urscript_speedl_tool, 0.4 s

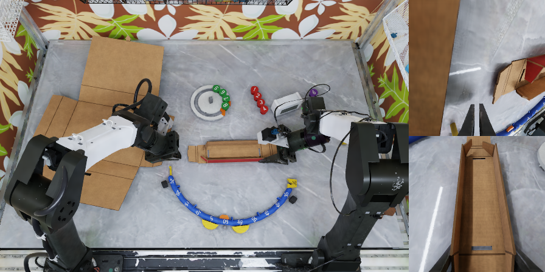R 179 841 331, -77 64 -3, -4 0 100, 60. L -77 831 309, 48 88 -3, 87 -48 9, 2. Camera 854, 0 91 41, 100 0 0

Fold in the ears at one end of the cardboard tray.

speedl(in_tool([0.000, -0.001, 0.000, 0.00, 0.00, 0.00]), a=5) # right
rq_move(102) # right
speedl(in_tool([0.002, -0.015, 0.025, -0.01, 0.01, 0.00]), a=5) # left
rq_move(252) # left
